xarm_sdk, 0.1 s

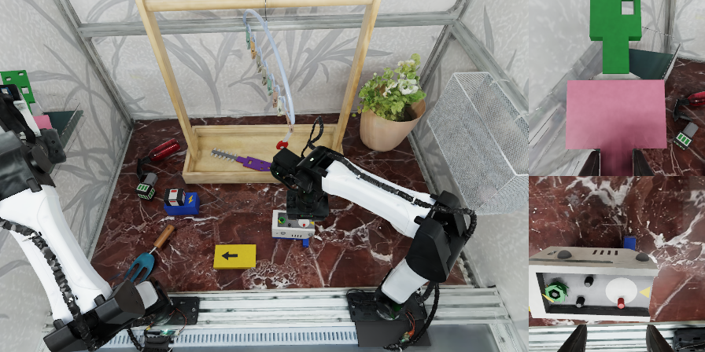R 202 -90 154, 3 1 -100, -6 -100 -1, 43. L 250 483 427, 66 55 -51, 48 -83 -28, 24. Camera -145 2 867, 56 1 -83, -2 -100 -3
right.set_servo_cartesian([201.6, -89.9, 154.0, -179.5, -1.6, -3.5])
right.set_gripper_position(399)
left.set_servo_cartesian([250.4, 482.7, 427.0, -151.0, -54.2, 5.7])
left.set_gripper_position(218)

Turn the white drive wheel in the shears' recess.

right.set_servo_cartesian([201.6, -89.9, 154.0, -179.5, -1.7, -3.5])
right.set_gripper_position(400)
left.set_servo_cartesian([249.0, 501.1, 439.5, -138.2, -46.0, -12.2])
left.set_gripper_position(0)
